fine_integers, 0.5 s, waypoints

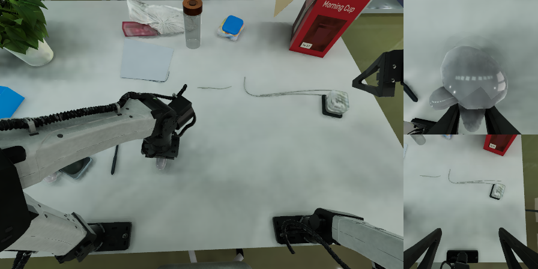R 277 -351 317, 51 -1 -86, 1 -100 2, 94. L 234 130 28, -2 16 -99, -8 -98 -16, 37. Camera 67 10 559, 40 -3 -91, -3 -100 1
27750,-35088,31675,30157,289,8271,9400,23411,12952,2831,-29755,1099,452,3652

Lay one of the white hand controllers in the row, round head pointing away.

27745,-35076,31696,30158,289,8283,9400,23479,13199,2307,-29562,1154,248,2074
